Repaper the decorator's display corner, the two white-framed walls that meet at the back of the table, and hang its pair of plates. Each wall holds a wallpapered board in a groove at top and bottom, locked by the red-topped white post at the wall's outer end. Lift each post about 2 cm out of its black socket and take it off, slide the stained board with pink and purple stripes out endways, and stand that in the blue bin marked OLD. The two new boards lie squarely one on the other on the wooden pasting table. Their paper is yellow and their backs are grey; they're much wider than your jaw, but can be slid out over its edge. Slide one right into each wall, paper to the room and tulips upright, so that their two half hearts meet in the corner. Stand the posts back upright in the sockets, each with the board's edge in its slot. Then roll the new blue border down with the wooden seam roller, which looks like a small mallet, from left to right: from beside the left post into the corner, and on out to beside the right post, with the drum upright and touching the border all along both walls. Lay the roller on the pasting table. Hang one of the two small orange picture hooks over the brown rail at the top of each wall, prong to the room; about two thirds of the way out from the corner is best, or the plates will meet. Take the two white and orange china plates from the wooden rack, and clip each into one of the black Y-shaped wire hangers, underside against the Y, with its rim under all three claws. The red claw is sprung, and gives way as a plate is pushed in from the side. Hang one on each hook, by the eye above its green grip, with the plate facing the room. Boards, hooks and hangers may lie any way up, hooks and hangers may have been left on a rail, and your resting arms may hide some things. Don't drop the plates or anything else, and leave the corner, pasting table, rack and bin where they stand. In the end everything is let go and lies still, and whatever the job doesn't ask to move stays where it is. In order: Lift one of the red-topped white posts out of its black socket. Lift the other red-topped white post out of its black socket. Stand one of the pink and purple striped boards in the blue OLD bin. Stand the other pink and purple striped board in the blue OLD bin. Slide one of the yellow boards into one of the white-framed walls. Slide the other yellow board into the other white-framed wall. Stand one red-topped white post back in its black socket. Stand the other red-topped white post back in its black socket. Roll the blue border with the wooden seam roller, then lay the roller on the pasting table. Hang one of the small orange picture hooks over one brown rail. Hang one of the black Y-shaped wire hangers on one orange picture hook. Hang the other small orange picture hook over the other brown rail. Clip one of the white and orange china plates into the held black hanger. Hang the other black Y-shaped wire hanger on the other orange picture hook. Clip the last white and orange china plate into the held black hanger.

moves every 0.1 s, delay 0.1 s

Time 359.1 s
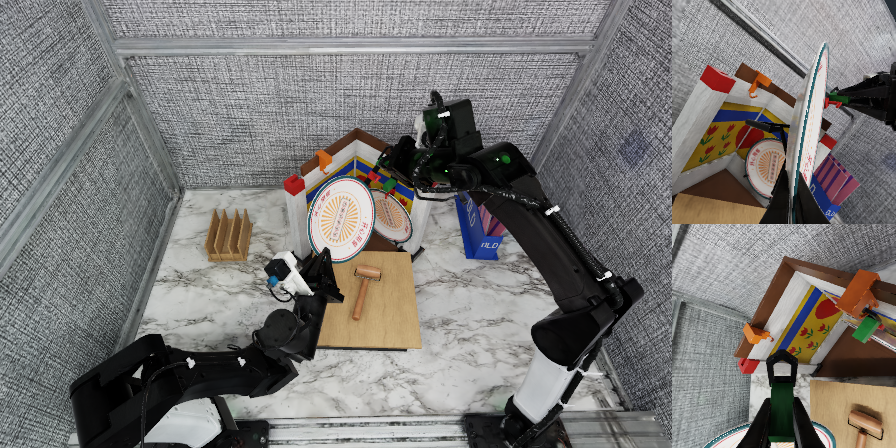C548 R521617395451554569574567500016 L492641360525479594575443467005

R501496502 L503498499
R501496502 L503498499
R499495501501499502490 L503498499
R497494500500498504490 L503498499
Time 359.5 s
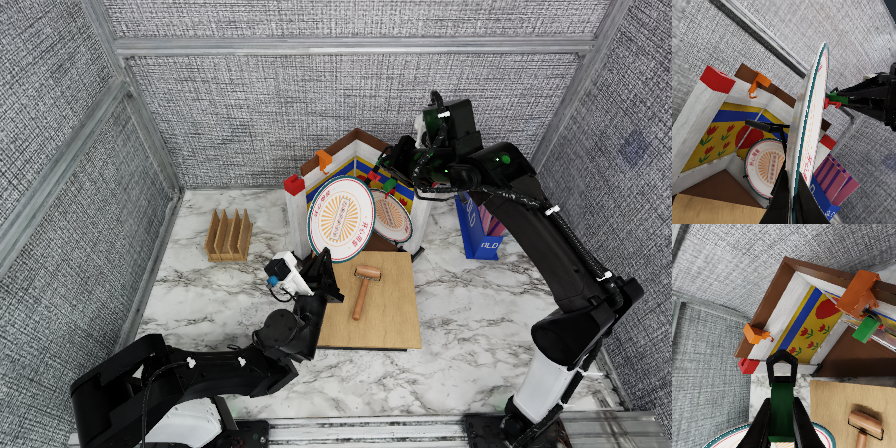C548 R521617395451554569574567500016 L492641360525479594575443467005

R497500503498498503490 L503498499
R498505506496499501490 L503498499
R500506511496499497490 L502498500
R500508514496498494490 L502499500
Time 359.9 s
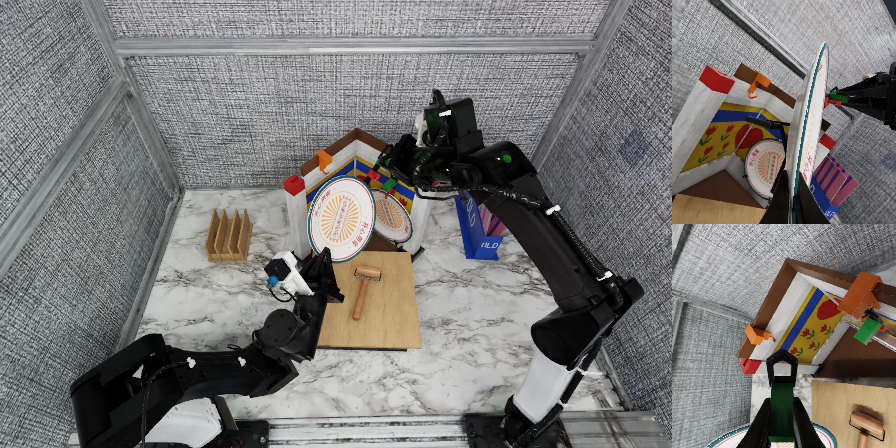C548 R521616396451554569574568500016 L493641360525478594575443467005

R499502512498497494490
R500495508500498496490
R497497503500498498490
R495503500
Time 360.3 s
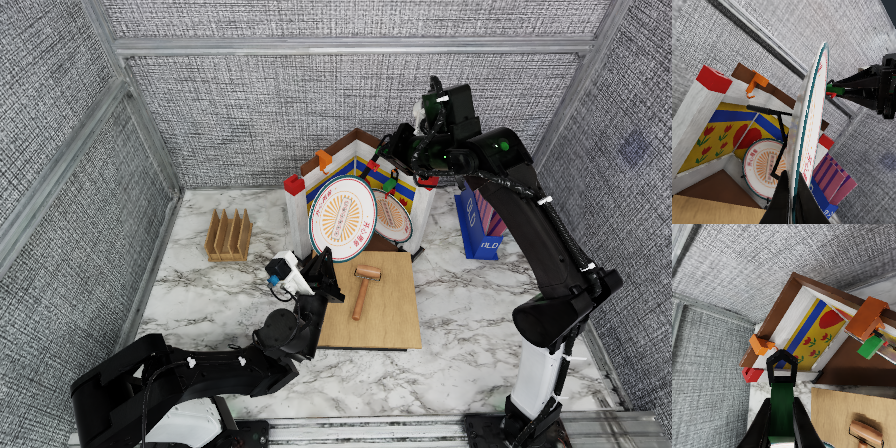C548 R521613399452554569575566502016 L493641360526478594575443466005

R492512499497497498490
R491514500497497499490
R492516498496498498490
R491516496496497498490
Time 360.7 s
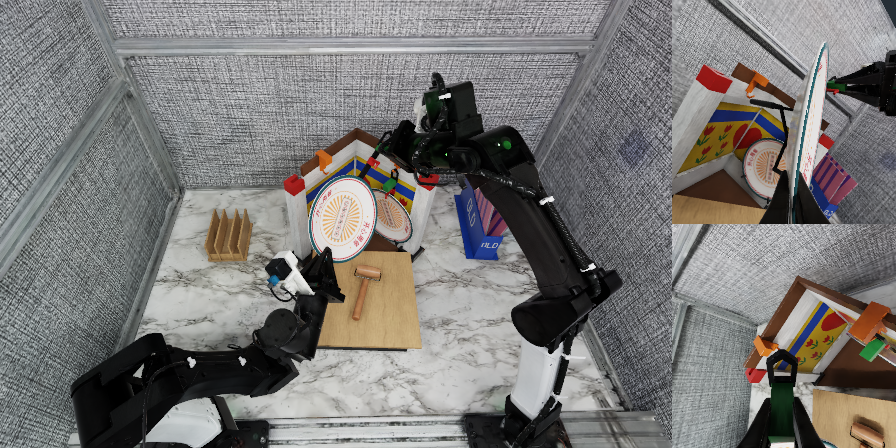C548 R521612400451553569576565503016 L493641360526478594575443466005

R491510496498497499490
R493507496
R495503497
R495498497
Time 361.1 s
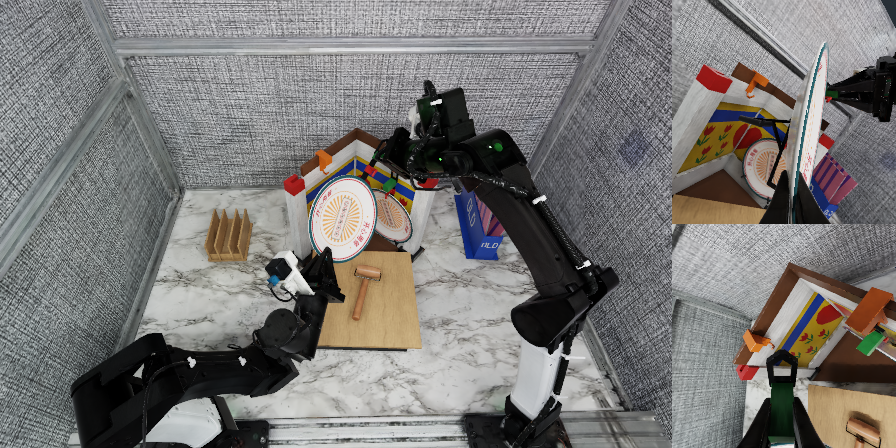C548 R520617399452556567577564501016 L493641360526478594575443466005

R495495497
R496495497
R496496497
R497496497
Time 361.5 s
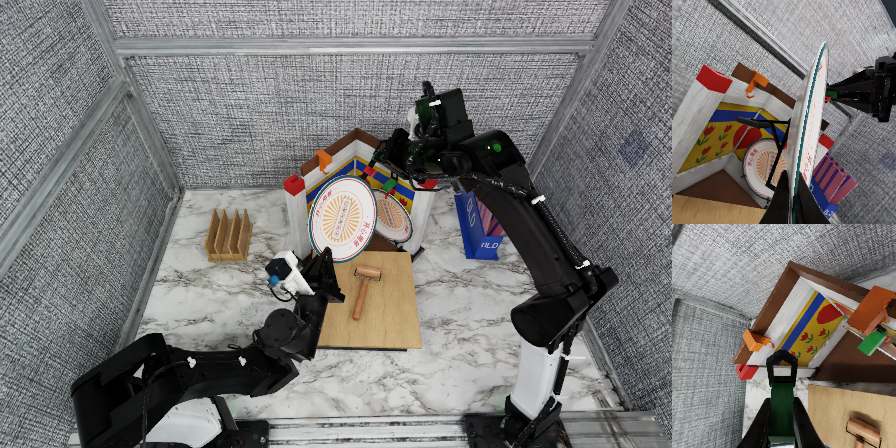C548 R519617399452556567577564502016 L493641360526478594575443466005

R498496498
R500497498
R500497499
R501497499
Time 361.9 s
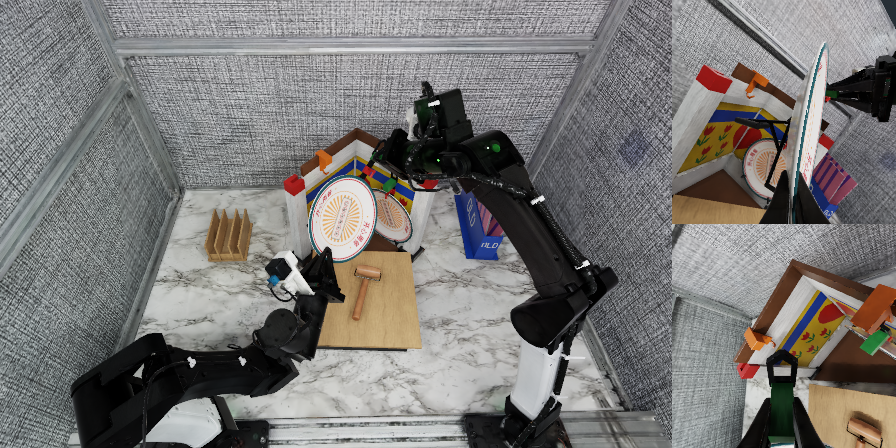C548 R519616399451556567577564503016 L493641360526478594575443466005

R500498499
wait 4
R501495500501501502490 L499496498501500500497
R501491500503502503490 L498491496502501501497
R503485496504502505490 L498489493504501502497
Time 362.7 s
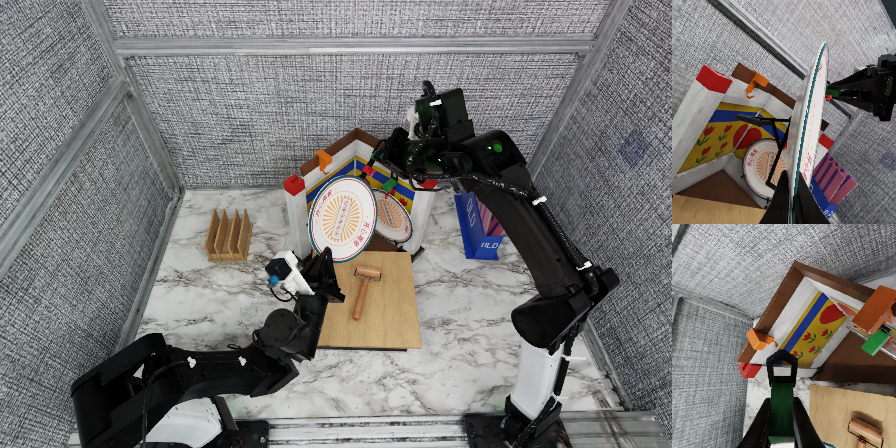C548 R519616399451555567577564503016 L493641360526478594575443466005

R505482493505503506490 L499486490505502504497
R506482490505503506490 L500487489505502506497
R507482490505503506490 L500488488505502507497
R506484490505503506490 L499490488505501508497
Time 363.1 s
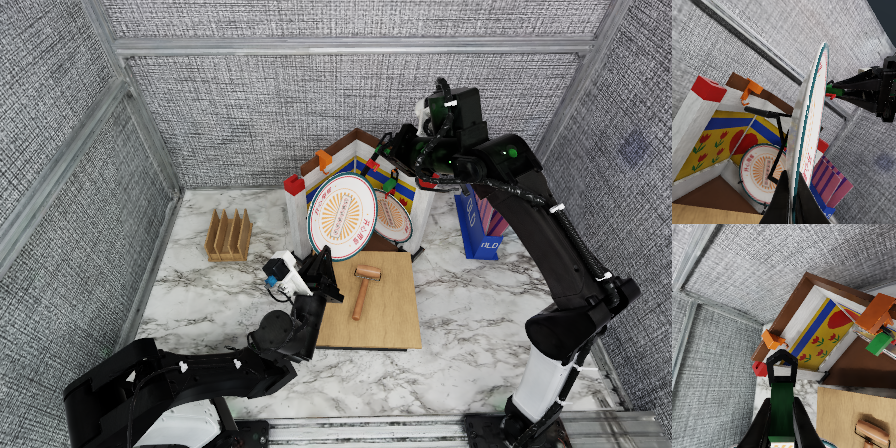C548 R520609395448548571573568507016 L493637358527475593575445463005

R507486491505503506490 L499492489505501508497
R506489491504504505490 L500493489505501508497
R506489491504504505490 L500493488504501508497
R505491491504504504490 L501495488504502509497
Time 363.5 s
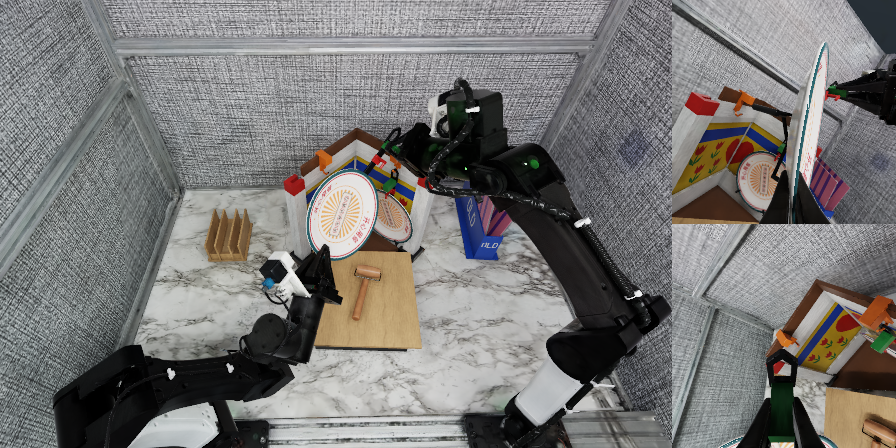C548 R523603390446541574569571511016 L492633355528471592576449461005

R506494492503504504490 L502497490503502509497
R504498497501504502490 L502503494502501508497
R503501501500504502490 L503506495501502508497
R502505502499503501490 L503506495501502507497
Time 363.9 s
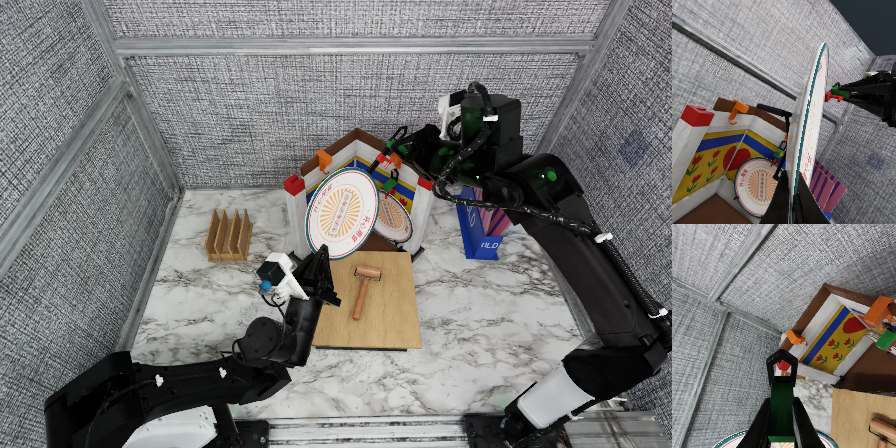C548 R524598385445535576566574514016 L492629353529468590578453458005

R502508503498503500490 L502506496500502506497
R502509503498503499490 L501506496500501505497
R499509502498502500490 L501507497499501505497
R497511500497502500490 L502508497499501505497
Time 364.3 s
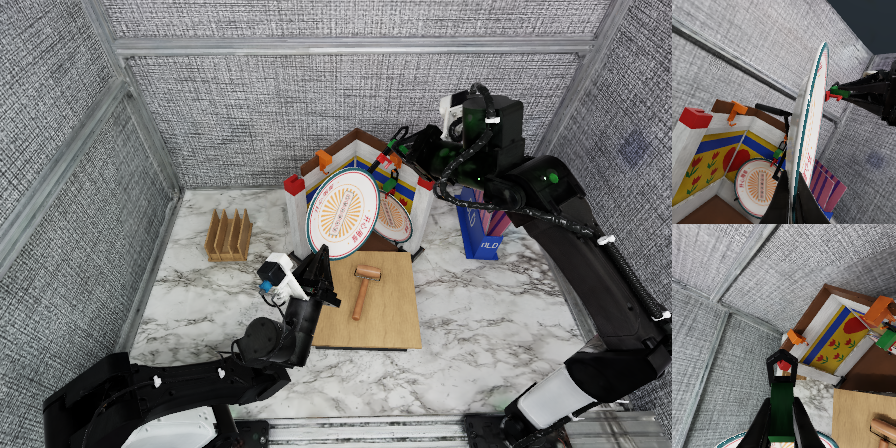C548 R524598384445534576566574514016 L492628352530467590578454457005

R497511501497502500490 L501508498499501505497
R497511501497502500490 L501507498499501505497
R499511501497502499490 L501507498499501504497
R498513500497502499490 L501507498500501503497
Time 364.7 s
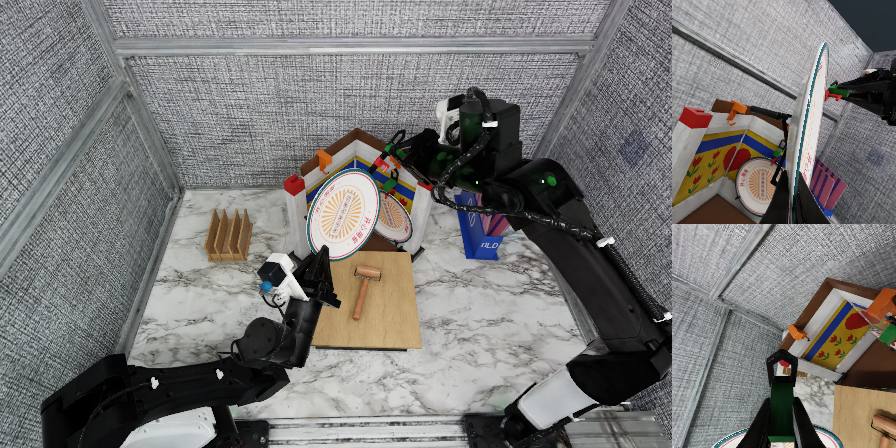C548 R523599383444535575566574514016 L492628352531468590579455457005

R499511502498502499490 L502507499
R500510502498502499490 L501505500
R501506503
R501505504
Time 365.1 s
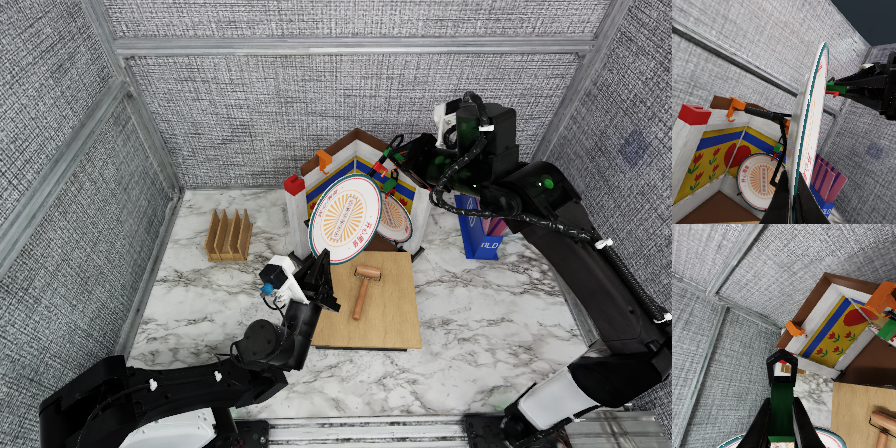C548 R523601382444536575566574514016 L493630351533469589579457456005

R501505504
R501505503
R500505503
R500505503
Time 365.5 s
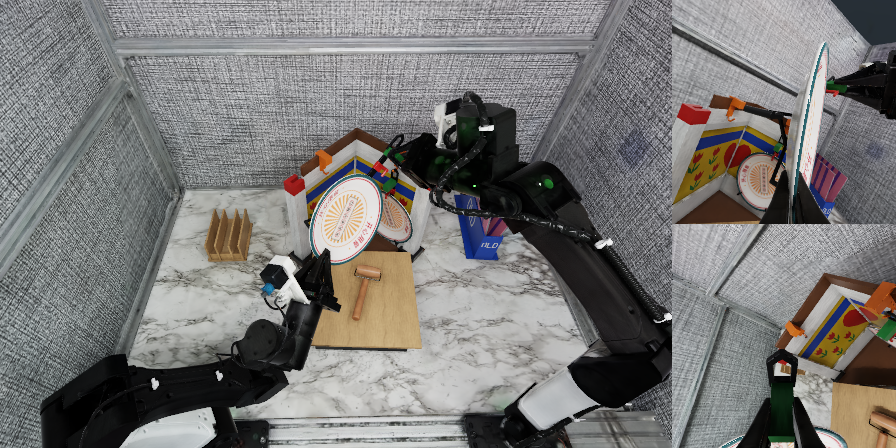C548 R523601382445536575566574513016 L493630351533469589579458456005

R500504502 L499498500
R500503502 L499497500
R500502502 L499498500
L499498500
